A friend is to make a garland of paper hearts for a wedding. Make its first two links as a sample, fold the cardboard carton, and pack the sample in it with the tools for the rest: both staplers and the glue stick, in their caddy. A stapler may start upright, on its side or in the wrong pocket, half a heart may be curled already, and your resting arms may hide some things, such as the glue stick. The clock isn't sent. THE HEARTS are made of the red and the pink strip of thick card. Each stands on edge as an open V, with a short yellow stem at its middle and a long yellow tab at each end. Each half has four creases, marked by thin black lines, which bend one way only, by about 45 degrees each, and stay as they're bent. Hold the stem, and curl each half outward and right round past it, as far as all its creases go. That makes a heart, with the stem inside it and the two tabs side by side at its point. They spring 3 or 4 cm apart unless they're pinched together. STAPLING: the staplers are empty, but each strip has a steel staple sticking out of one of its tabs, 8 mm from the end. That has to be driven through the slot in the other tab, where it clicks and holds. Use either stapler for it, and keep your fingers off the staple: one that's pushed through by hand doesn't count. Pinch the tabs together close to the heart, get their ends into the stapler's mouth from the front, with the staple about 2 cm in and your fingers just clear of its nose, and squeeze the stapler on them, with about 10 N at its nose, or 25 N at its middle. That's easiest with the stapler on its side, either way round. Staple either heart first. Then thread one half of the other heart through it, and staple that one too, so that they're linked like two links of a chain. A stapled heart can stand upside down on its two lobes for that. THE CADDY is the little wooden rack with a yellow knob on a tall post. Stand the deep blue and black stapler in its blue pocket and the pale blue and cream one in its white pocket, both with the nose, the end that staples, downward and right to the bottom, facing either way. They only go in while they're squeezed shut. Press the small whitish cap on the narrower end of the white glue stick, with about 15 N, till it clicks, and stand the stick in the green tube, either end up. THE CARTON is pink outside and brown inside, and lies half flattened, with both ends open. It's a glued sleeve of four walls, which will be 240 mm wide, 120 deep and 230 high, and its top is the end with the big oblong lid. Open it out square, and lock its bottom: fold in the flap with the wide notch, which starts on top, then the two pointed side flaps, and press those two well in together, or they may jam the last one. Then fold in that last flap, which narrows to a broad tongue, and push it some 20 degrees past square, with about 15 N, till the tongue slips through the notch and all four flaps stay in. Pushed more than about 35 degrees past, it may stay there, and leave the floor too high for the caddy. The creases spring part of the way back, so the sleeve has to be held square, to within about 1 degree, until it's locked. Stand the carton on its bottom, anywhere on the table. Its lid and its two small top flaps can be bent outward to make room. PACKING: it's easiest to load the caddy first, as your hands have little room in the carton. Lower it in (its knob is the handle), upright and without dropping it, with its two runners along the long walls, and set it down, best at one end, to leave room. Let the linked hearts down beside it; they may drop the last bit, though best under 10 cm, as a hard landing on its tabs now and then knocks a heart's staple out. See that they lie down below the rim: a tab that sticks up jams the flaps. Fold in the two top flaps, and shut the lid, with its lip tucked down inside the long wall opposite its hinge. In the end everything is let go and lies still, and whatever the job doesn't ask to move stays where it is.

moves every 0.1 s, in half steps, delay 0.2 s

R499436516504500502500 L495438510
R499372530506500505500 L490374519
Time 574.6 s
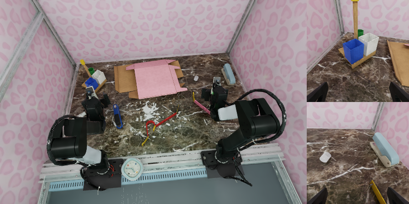C559 R583699392522536591597485483092 L409693375464526590593498537091

R500370548487498507500 L482366523482502496500
R500410552463498509500 L475404516458502492500
R507492535427498512500 L473516484411504482500
R509540515404498516500 L478592458382506476500
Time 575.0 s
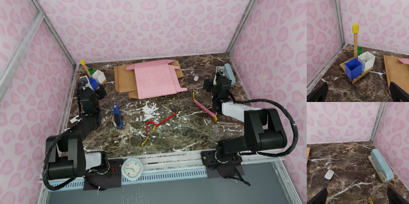C559 R582679399521531593598487482092 L407671379464522591593496538091

R512534481398500521500 L490584411376508467500
R512512451399502527500 L503554372379508461500
R510492409401506532500 L522512337393508459500
R506482378401508534500 L537490325403506458500
